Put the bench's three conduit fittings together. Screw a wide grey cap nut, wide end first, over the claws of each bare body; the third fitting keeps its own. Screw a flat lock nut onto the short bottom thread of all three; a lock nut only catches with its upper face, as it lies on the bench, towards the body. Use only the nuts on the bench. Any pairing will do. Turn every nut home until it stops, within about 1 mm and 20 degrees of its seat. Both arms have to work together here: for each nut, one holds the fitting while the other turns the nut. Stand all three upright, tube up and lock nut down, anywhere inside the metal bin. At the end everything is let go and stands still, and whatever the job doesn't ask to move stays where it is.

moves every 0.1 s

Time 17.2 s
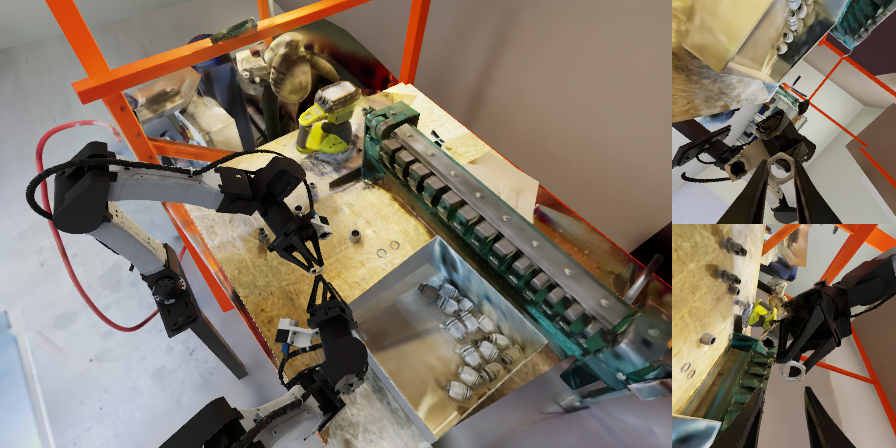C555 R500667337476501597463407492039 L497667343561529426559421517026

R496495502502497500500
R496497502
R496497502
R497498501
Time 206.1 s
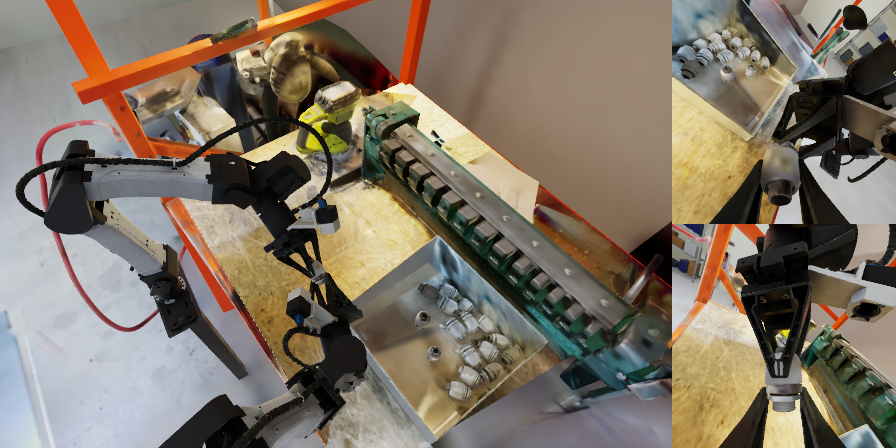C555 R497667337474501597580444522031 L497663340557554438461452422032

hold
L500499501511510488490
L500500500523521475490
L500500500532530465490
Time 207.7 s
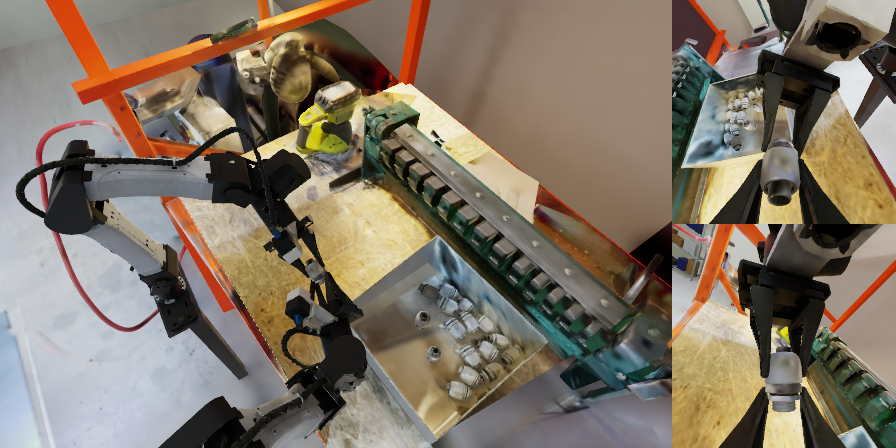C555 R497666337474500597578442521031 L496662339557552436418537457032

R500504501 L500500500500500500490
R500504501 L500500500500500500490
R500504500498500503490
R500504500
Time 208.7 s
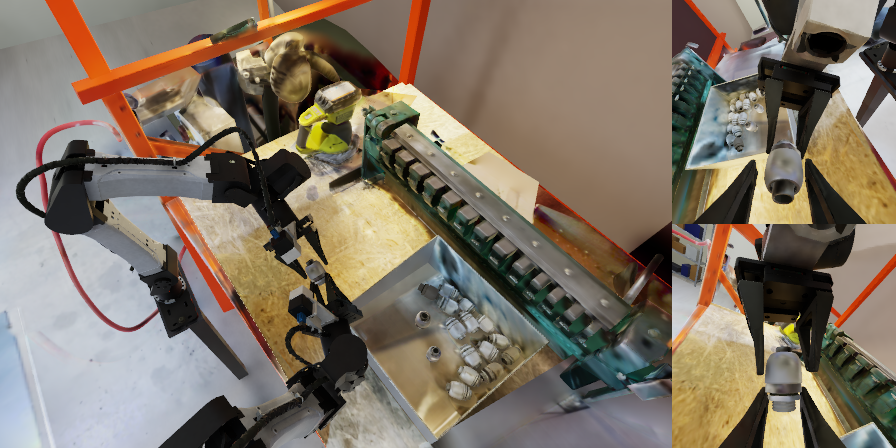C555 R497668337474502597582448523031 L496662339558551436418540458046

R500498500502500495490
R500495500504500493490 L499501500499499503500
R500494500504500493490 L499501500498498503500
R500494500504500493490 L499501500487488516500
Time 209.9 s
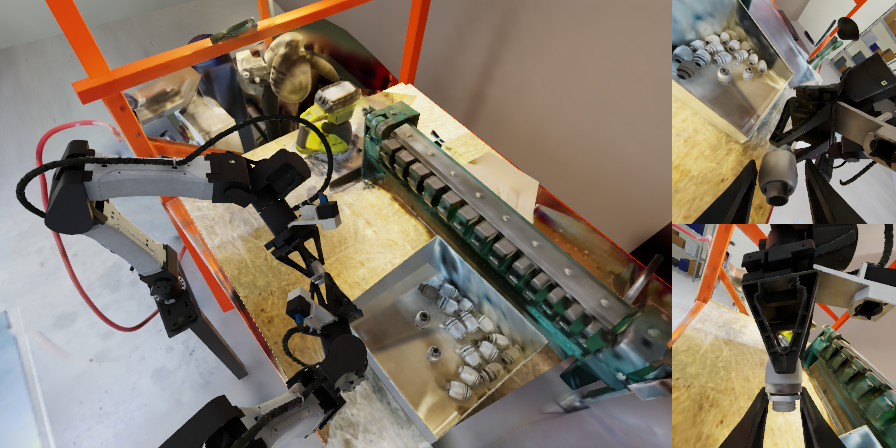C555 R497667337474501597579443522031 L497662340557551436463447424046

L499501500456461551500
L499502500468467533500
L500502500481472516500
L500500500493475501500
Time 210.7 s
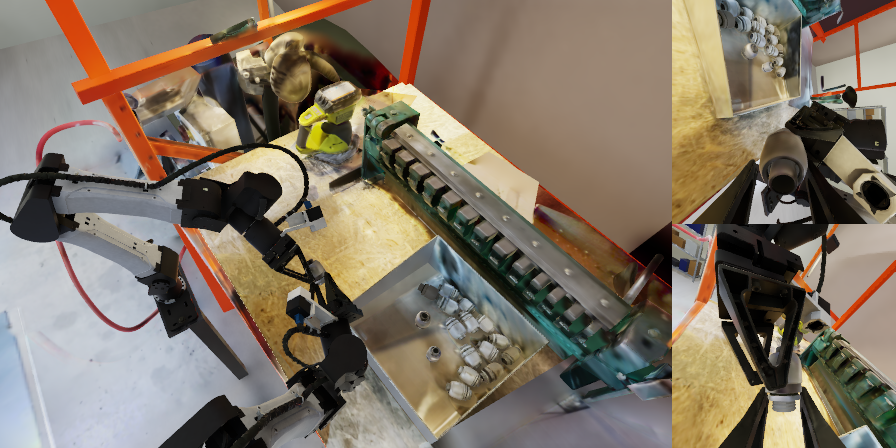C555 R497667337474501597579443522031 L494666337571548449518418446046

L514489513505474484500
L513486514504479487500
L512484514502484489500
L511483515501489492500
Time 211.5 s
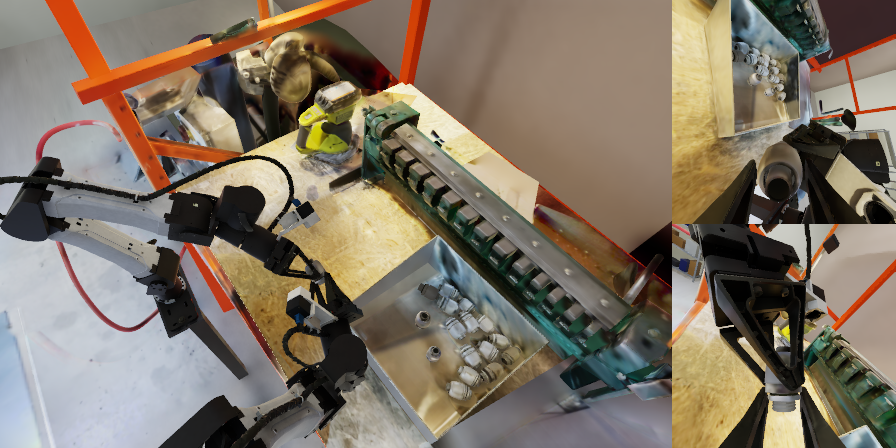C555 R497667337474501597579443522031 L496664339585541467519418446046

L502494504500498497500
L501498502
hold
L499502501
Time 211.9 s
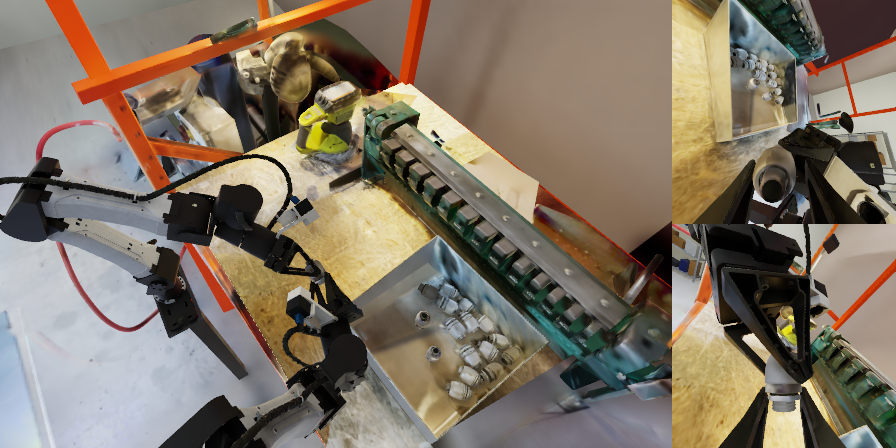C555 R497667337474501597579443522031 L497663340586539468517418446046

hold
hold
L499502502
L499503504
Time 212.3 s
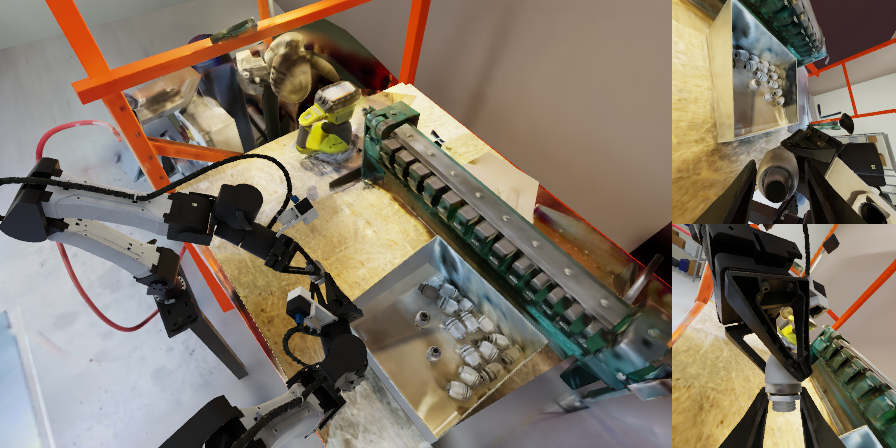C555 R497667337474501597579444522031 L497663341587539469518418446046

L499503504
L499502500
L499500497
L499500496
L499499496
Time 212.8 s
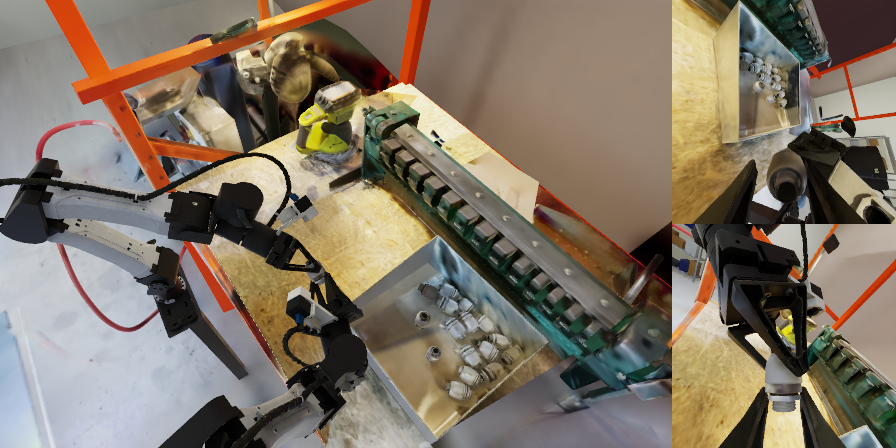C555 R497667337474501597579444522031 L497664342587540470519418447046

L499500496
L499499497
L499500498
hold
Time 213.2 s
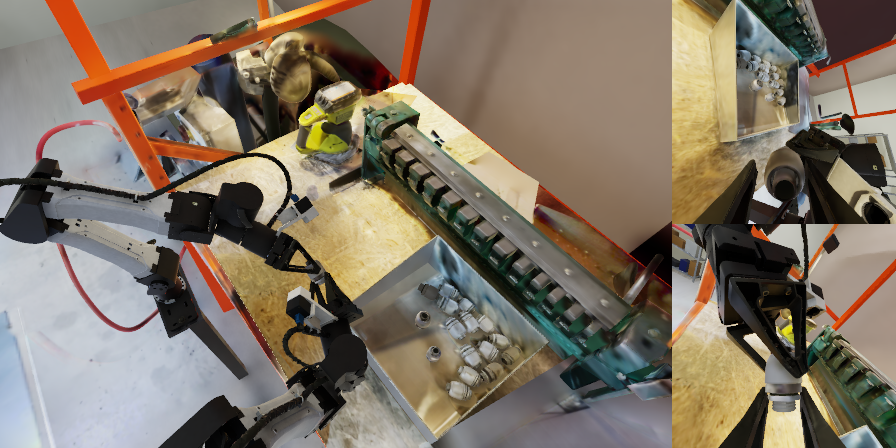C555 R497667337474501597579444522031 L496664341586539469518417447046

hold
hold
hold
L500500500500499500460
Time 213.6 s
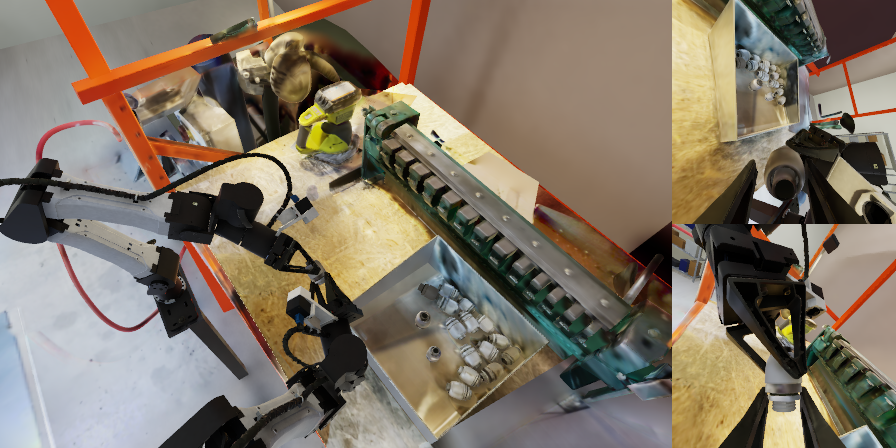C555 R497667337474501597580444522031 L496664341586539468517418446039

L500500500500499500460
L500501501500499501469
L500501501500499501469
L500501501500499501469
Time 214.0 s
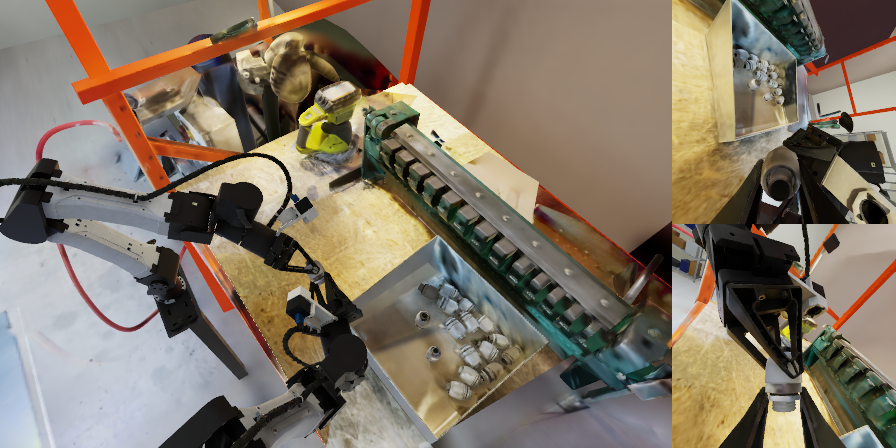C555 R497667337474501596580444522031 L496663341586539468517417446031

R500500500501500500517
R500500500501500500517
R500500500501500500515
R500502500
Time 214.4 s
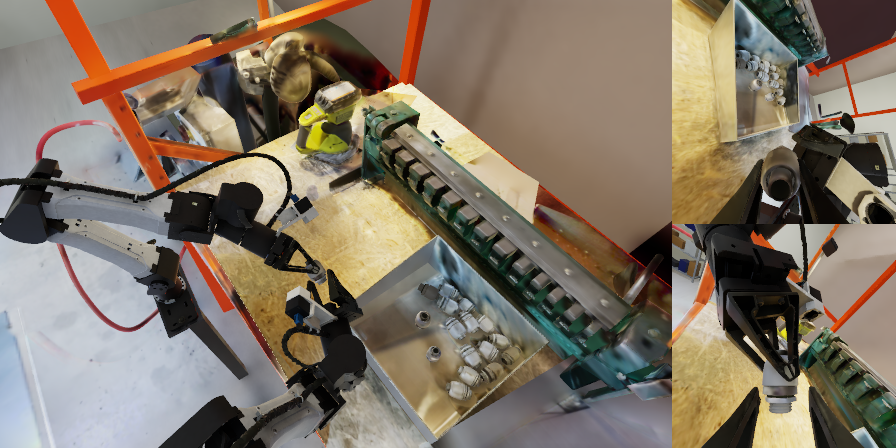C555 R497666337474500596579442521046 L496664341586539469518418446031

R500504500
R500505500
R503505489
R505504478498501501500
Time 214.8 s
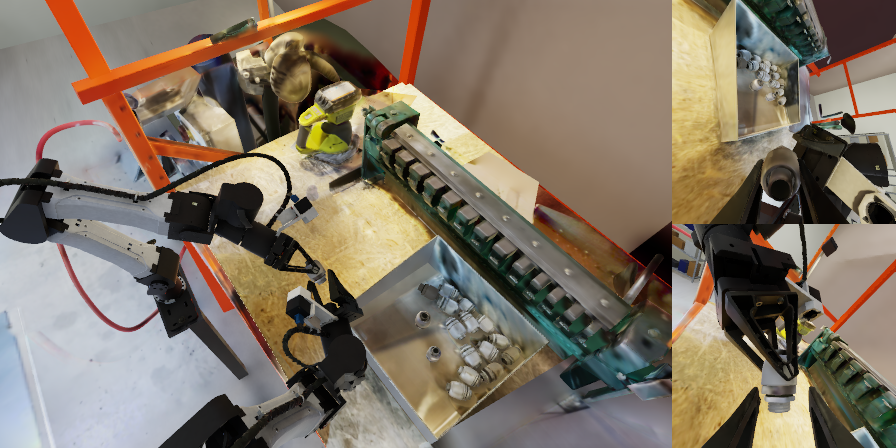C555 R498666337475500597579443521046 L496664341586540469518418446031

R505505465496504500500 L508503497504502502490
R501505457493506498500 L515507495509503504490
R493509456489508496500 L525511492516505506490
R489517456484510497500 L530512490521508507490
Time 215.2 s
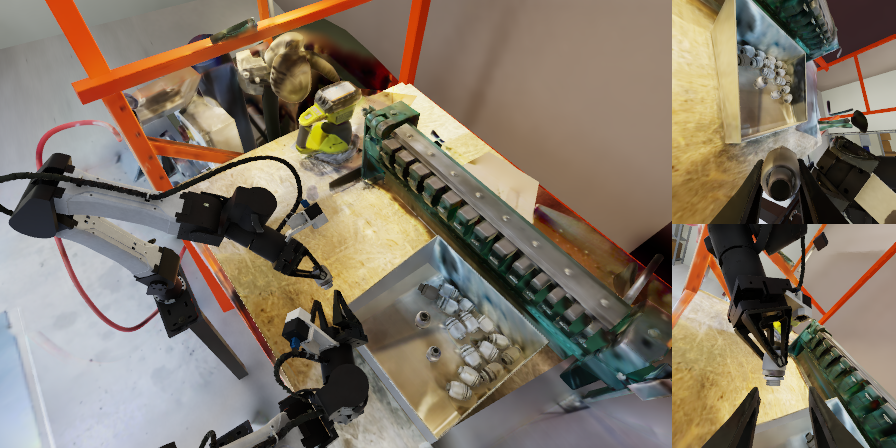C555 R501663326484502599577438514046 L500667340584546469521422442031

R487528455479511501500 L532512491523509507490
R488537454475512504500 L530514493524510507490
R491536466478509507500 L520512497519508505490
R489529465479507506500 L517513497518508506490
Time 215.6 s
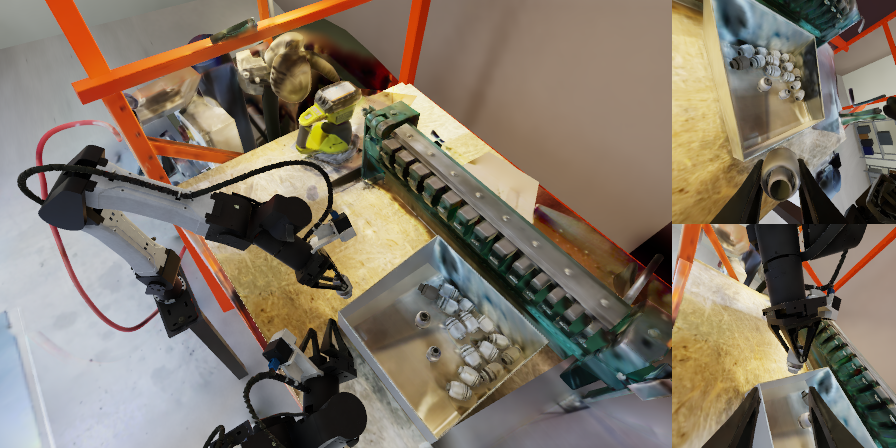C555 R499666312499520598575436514046 L510671337576558472520438425031

R487528460479506506500 L517513496518508506490
R486522460481505504500 L519511494516508506490
R483516474487500504500 L521515493518510507490
R480514487492496505500 L523518494520512509490
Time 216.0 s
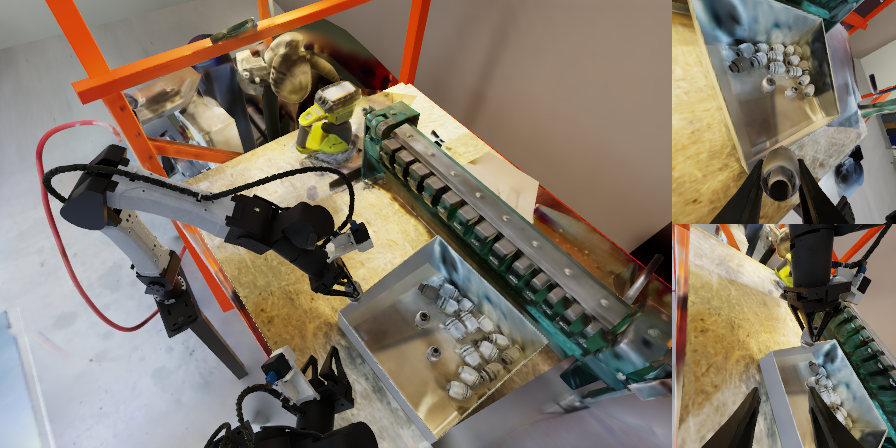C555 R499671302507536593578439517046 L517674334570567476517451415031

R483509495496496504500 L527519493522514510490
R489504497498497503500 L525521492523516511490
R493500499 L522522493523517512490
R495498499 L520523493523517512490
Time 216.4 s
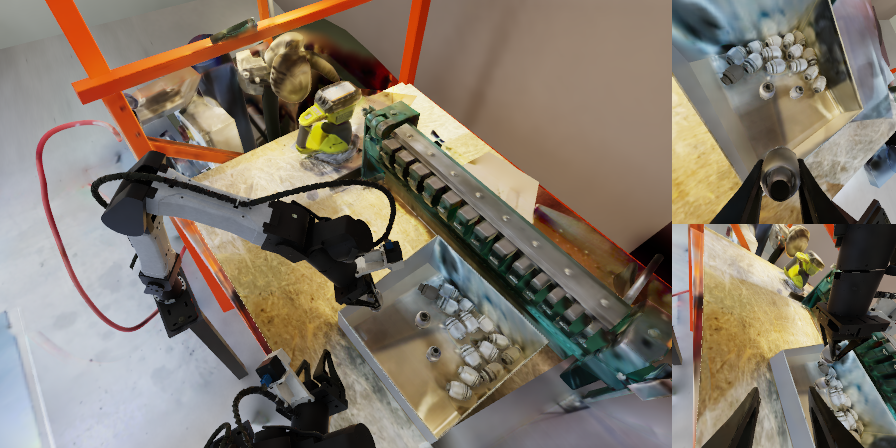C555 R496673301504539592579442521046 L528678331561577481508470405031

R496498500 L520524494522518513490
R497498500 L518526494522518514490
R498499500 L518528494521518514490
L516531495520518514490
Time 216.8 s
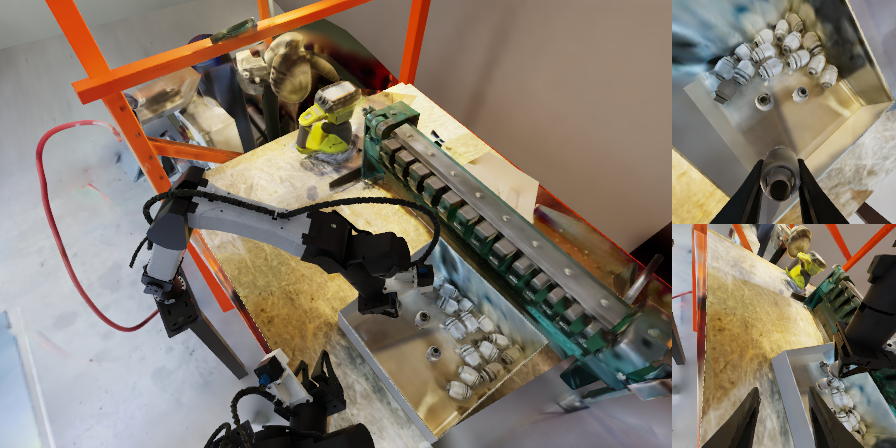C555 R495673301503539592579443522046 L537681328553584486496486401031

R500498501 L514539496516514512490
R500498501 L512545497513511510490
R500498501 L507542499509507509490
R500498501 L505539499506505506490
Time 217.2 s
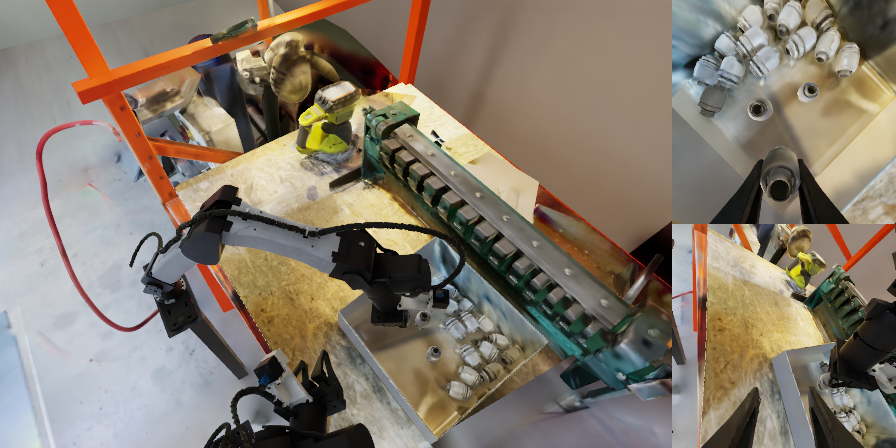C555 R495673301503539592579443522046 L543692327544589491485497401031

R500498501 L505532499504503503490
L505528499503502502490
L505529498502502501490
L502531498502502503490
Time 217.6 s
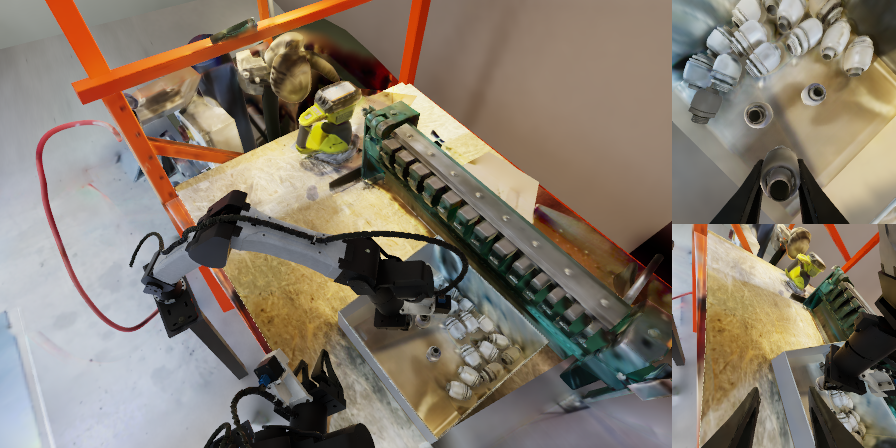C555 R495673301503539592579443522046 L545697327543590492484499401031

L500530498502502503490
L499528499502502503490
L498526499501502502490
L498526499501502503490
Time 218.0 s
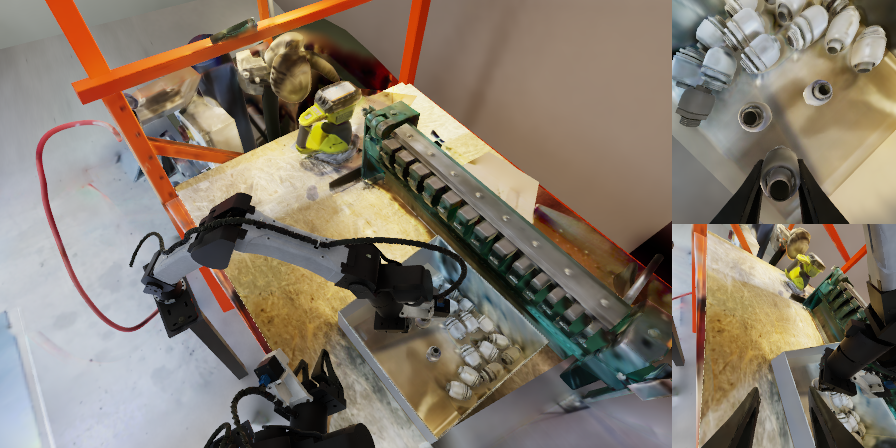C555 R496672301503538592579443522046 L545701327543590492484499401031

L498526499501501503490
L499525498501501502490
L498523499501501503490
L497521499501501503490
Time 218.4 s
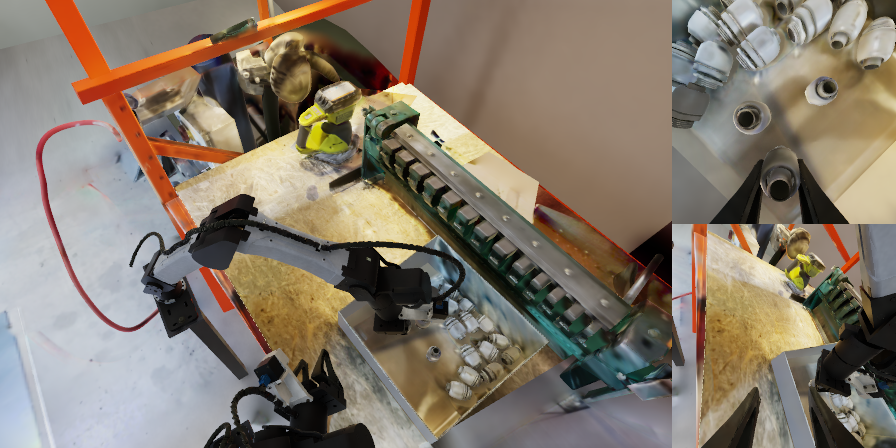C555 R496672301503538592579443522046 L545704327543590492484499401031

L498518499501501503490
L497517499501501503490
L497517499501501503490
L496517499501501503490
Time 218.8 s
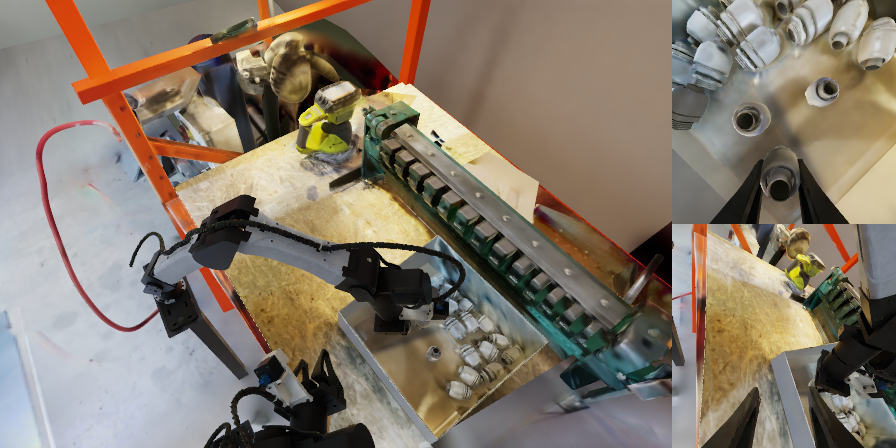C555 R496672301503538592579443522046 L545705327543590492484499401031

L496516499501501503490
L497512499501501503490
L499505499
hold
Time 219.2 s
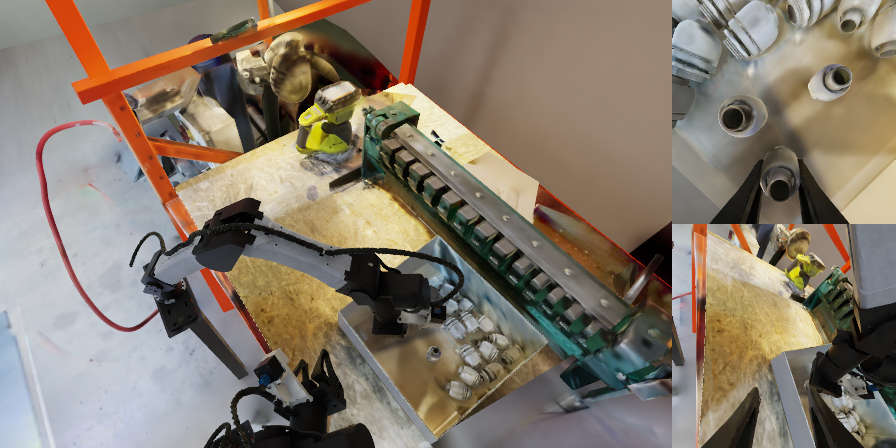C555 R496672301503538592579442522046 L544708327541591493483500401031

L499502500
L498504500
L497507500
L496509500
L500500500
hold
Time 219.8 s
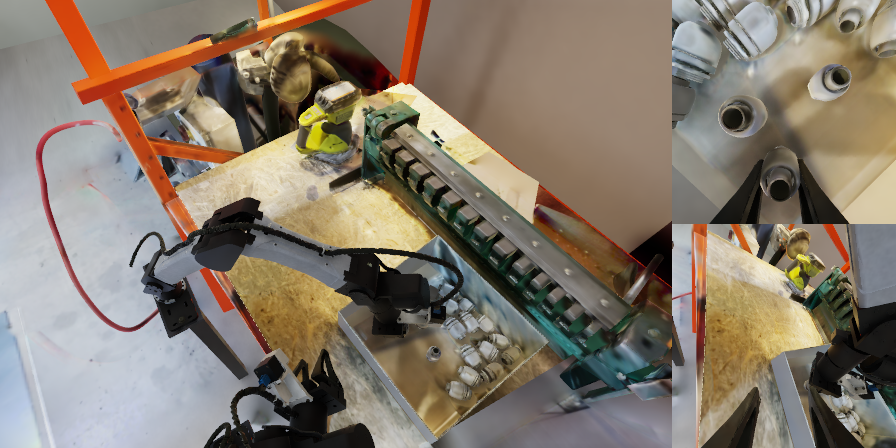C555 R496672301503538592579442522046 L544708327542591493483500401031

L499499500
hold
L500499500500500500517
L500499500500500500517
L499500500500500500516
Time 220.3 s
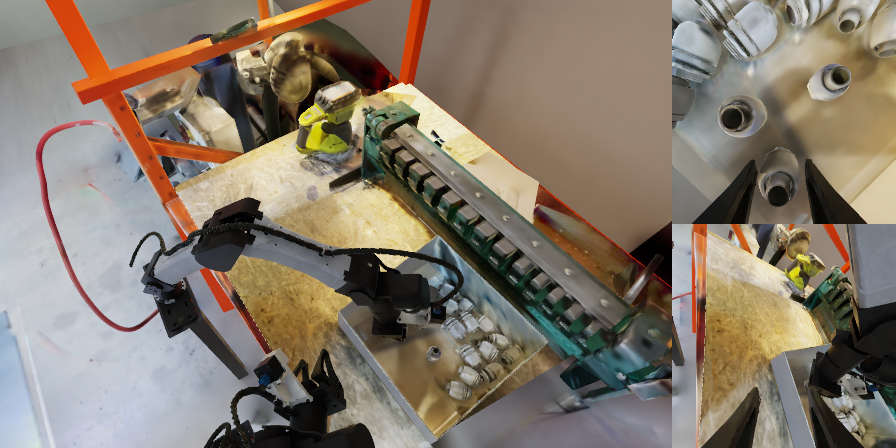C555 R496672301503538592579442522046 L544708327541591493483500402047

hold
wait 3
L498492501
L496485501
L492474502
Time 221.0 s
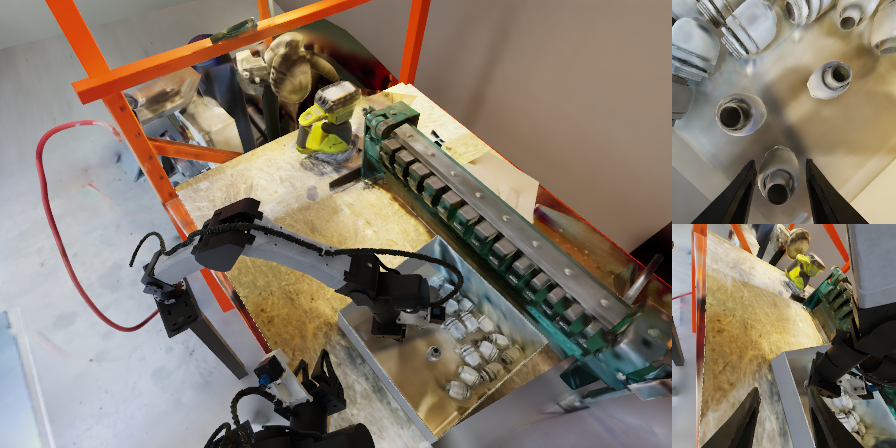C555 R496672301503538592579442522046 L544708327541591493483500402047

L489461502
L486444503
L484428503499500496500
L482419504499500495500
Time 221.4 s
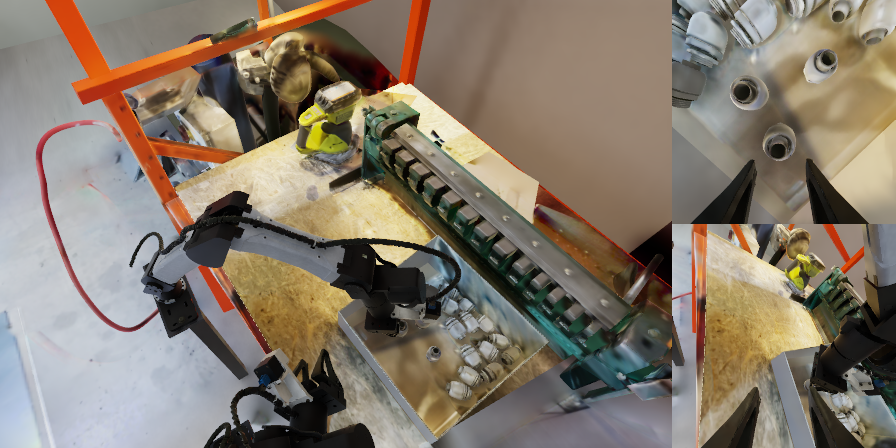C555 R496672301503538592579442522046 L539700327538592493483500402047

L481417504499500495500
L485439503499500496500
L489461503
L491479502
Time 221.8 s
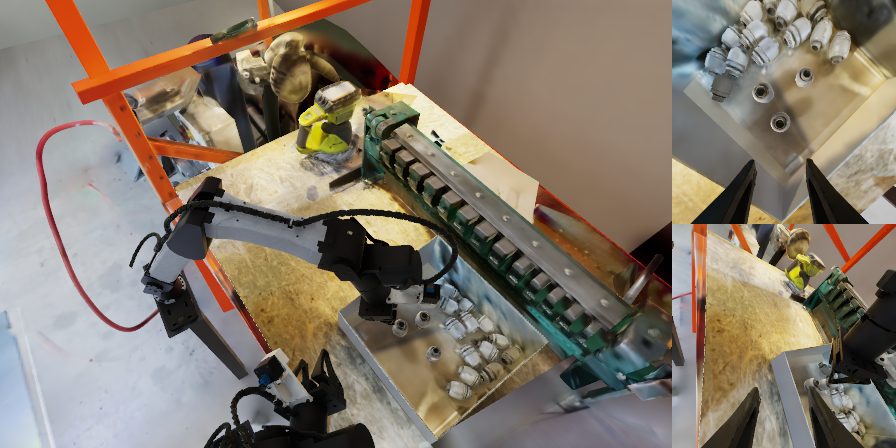C555 R496672301503538592579442522046 L536686328541591493483500402047

L494485502
L497485501
L498484501
L499484501
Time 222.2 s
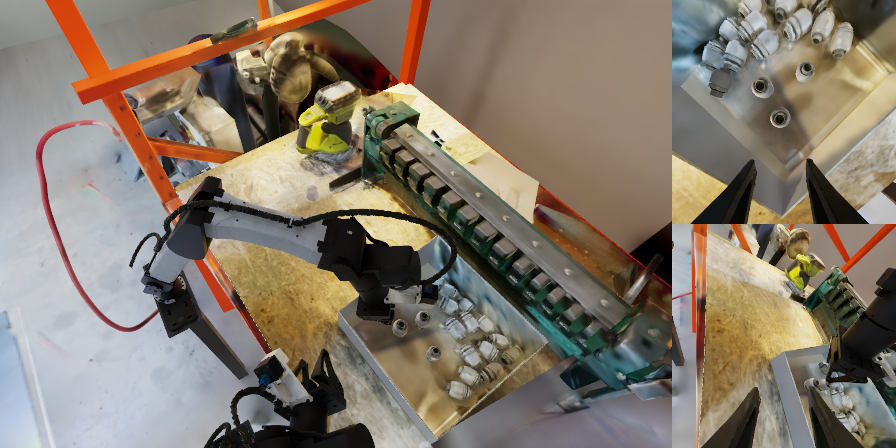C555 R496672301503538592579442522046 L534686328539592493483500402047

L500484500499500497500
L501487500
L502492500
L501498500
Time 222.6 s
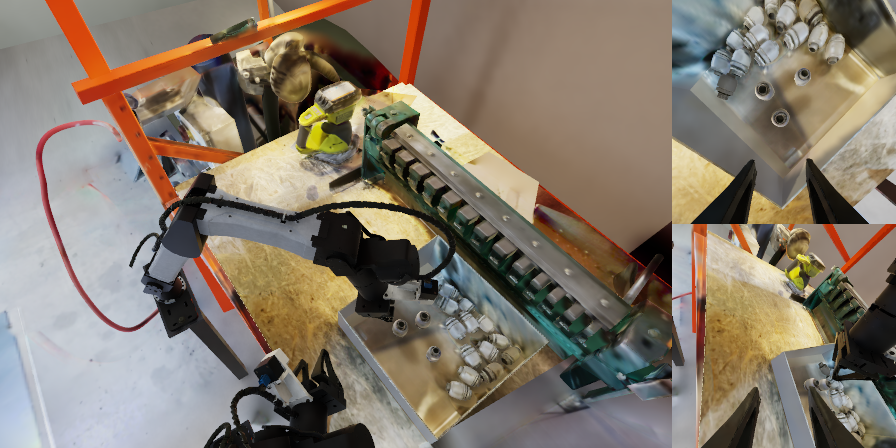C555 R496672301503538592579442522046 L535682328542591493483500402047

hold
hold
hold
hold
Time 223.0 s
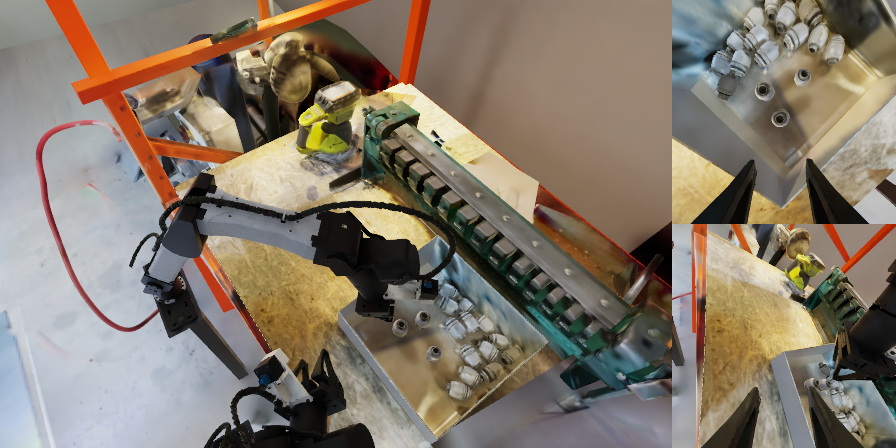C555 R496672301503538592579442522046 L535681328542591493483500402047

hold
hold
hold
hold
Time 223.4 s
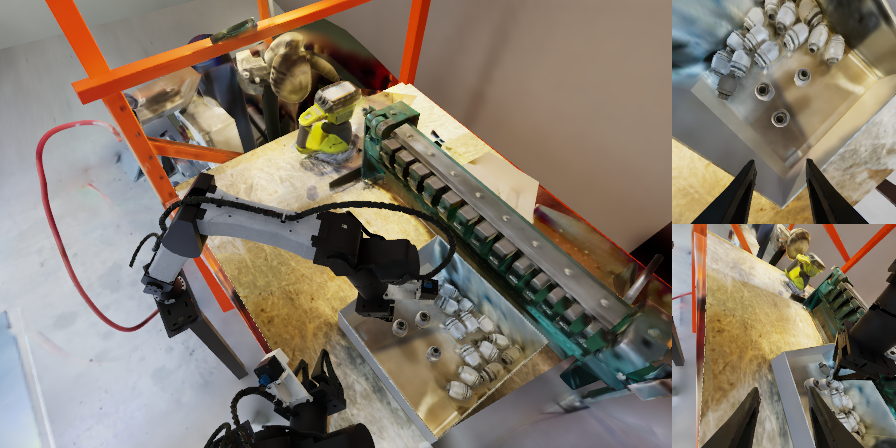C555 R496672301503538592579442522046 L535681328542591493483500402047

hold
hold
hold
hold
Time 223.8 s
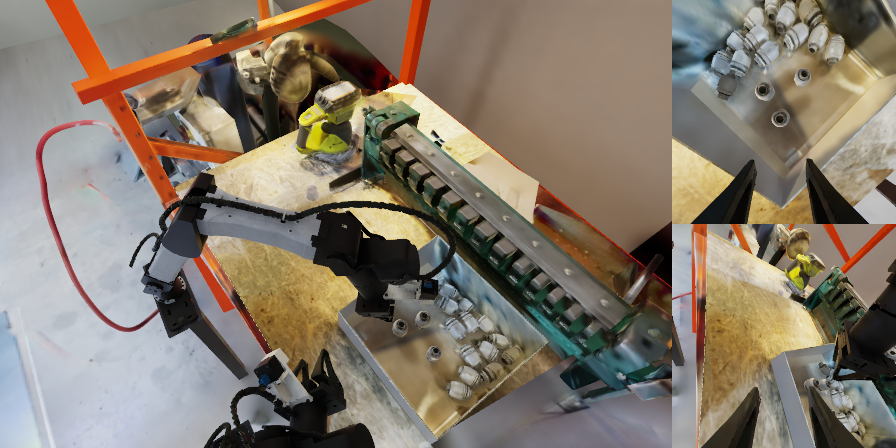C555 R496672301503538592579442522046 L535681328542591493483500402047

hold
hold
hold
hold
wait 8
done
